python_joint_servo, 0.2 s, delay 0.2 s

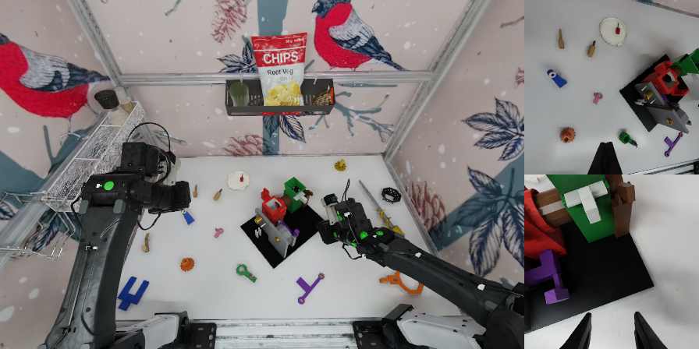R joints 29 72 41 -17 4 11, 305 -150 105, 60 27 -75, 30 -95 -10, 39. L joints 0 75 94 -78 13 -8, 288 271 300, 49 -22 -84, 0 -97 25, 0. Camera -51 62 798, 65 0 -76, -1 -100 -1
right.servo_j([0.504, 1.262, 0.715, -0.294, 0.071, 0.199])
right.gripper.move(0.039)
left.servo_j([-0.001, 1.303, 1.632, -1.357, 0.222, -0.133])
left.gripper.move(0.000)

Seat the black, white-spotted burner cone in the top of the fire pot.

right.servo_j([0.345, 1.369, 0.826, -0.427, 0.163, 0.409])
right.gripper.move(0.050)
